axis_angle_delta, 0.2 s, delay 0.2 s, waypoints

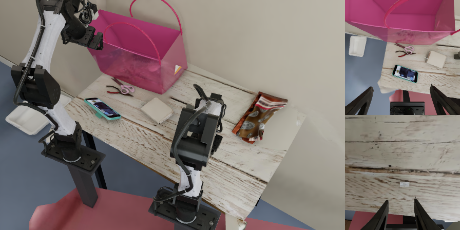R 222 -191 59, 0 2 -100, 5 -100 -2, 39. L 270 307 323, 48 3 -88, 9 -100 1, 92. Camera -449 -423 1064, 58 31 -75, 48 -88 1

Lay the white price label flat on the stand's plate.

right position: 0.4 -0.6 -1.2; rotation: -0.61 0.62 -0.49 1.5; gripper: 3.7
left position: 0.0 0.0 0.0
